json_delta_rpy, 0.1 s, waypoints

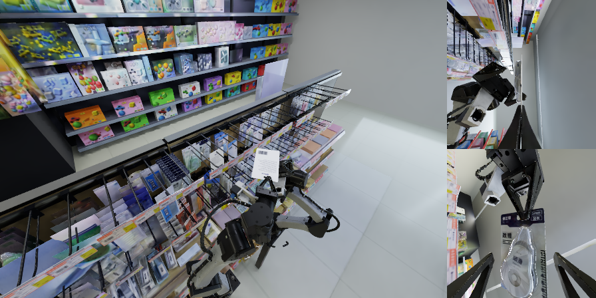R 70 -98 629, 4 73 68, -74 -43 51, 92. L 35 -32 640, 50 -86 11, -2 12 99, 2. Camera -133 322 1082, 58 -51 -64, -66 -75 0

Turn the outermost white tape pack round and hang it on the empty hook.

{"right": {"position": {"x": 10.5, "y": 2.1, "z": 11.0}, "rotation": {"roll": 1.0, "pitch": 0.4, "yaw": -1.8}, "grip": 1.00}, "left": {"position": {"x": 0.3, "y": 0.3, "z": -0.3}, "rotation": {"roll": -0.3, "pitch": 0.2, "yaw": -0.3}, "grip": 0.00}}
